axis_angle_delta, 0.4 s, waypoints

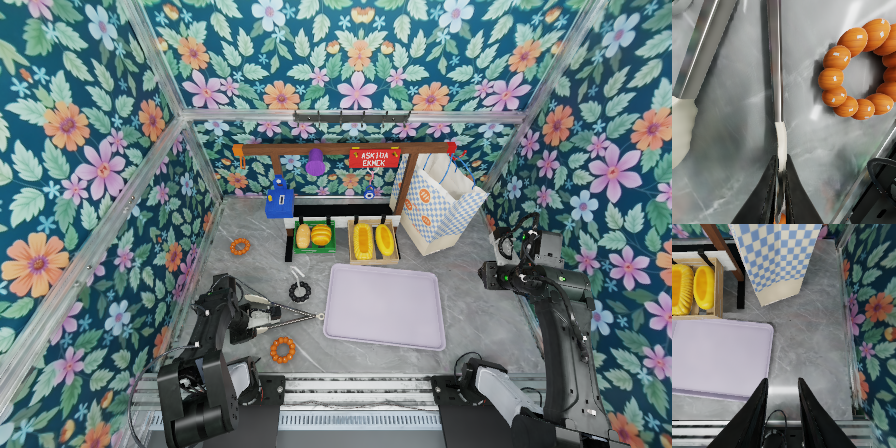R 232 -334 256, 56 1 -83, 0 -100 -1, 33. L 150 318 36, 7 -17 -98, -96 -26 -2, 10. Camera -127 72 901, 63 -1 -78, 0 -100 1

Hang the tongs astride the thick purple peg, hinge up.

right position: 0.0 0.0 0.0; gripper: 3.2
left position: -0.1 0.4 1.4; rotation: 0.93 0.36 -0.07 0.6; gripper: 0.0
